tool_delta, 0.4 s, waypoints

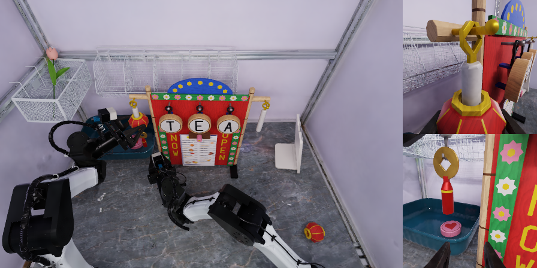R -161 671 478, -38 -13 92, 92 -2 38, 35. L -210 518 513, 76 -18 62, 63 -1 -78, 60. Camera 817, 1 75 67, 100 -2 0

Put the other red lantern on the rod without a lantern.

R526499498501504503501 L483500497500500502486
